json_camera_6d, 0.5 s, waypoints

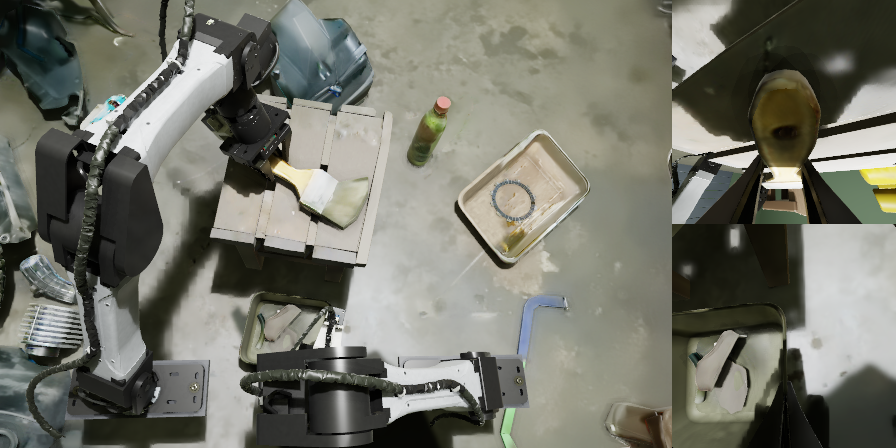R -26 249 931, 1 -19 98, 96 27 4, 3. L -100 -95 741, 26 51 82, 55 -78 31, 39. Camera 1020, 7 -33 -94
{"right": {"position": [-0.026, 0.249, 0.931], "rotation": [0.268, -0.945, -0.186, 0.963, 0.265, 0.041], "gripper": 0.003}, "left": {"position": [-0.100, -0.095, 0.741], "rotation": [-0.793, -0.376, 0.479, 0.552, -0.776, 0.305], "gripper": 0.039}}

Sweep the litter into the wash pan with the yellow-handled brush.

{"right": {"position": [-0.018, 0.251, 0.933], "rotation": [0.251, -0.950, -0.184, 0.967, 0.254, 0.008], "gripper": 0.000}, "left": {"position": [-0.100, -0.092, 0.742], "rotation": [-0.793, -0.366, 0.487, 0.552, -0.770, 0.320], "gripper": 0.000}}
